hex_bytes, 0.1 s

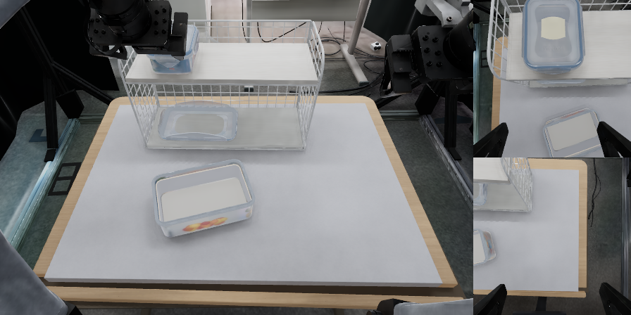R 248 251 343, 0 89 46, 100 -1 2, 95. L -143 260 458, 2 84 54, 100 0 -5, 93. Camera 556, -1 75 66, 100 1 0

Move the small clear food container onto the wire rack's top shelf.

done
